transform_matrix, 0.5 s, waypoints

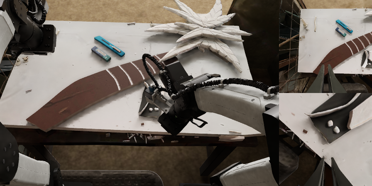R 207 -95 22, 13 13 -98, 75 -67 1, 17. L 334 257 206, 46 0 -89, 0 -100 0, 9. Camera -117 4 692, 54 0 -84, 2 -100 2
right matrix: 0.652 0.747 0.130 0.207 0.735 -0.665 0.133 -0.095 0.186 0.008 -0.983 0.022; gripper: 0.017
left matrix: 0.885 0.004 0.465 0.334 0.004 -1.000 0.001 0.257 0.465 0.001 -0.885 0.206; gripper: 0.009

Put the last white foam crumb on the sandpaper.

right matrix: 0.636 0.765 0.104 0.202 0.754 -0.644 0.127 -0.093 0.164 -0.002 -0.986 0.012; gripper: 0.016
left matrix: 0.885 0.002 0.465 0.334 0.002 -1.000 0.001 0.256 0.465 0.000 -0.885 0.206; gripper: 0.008
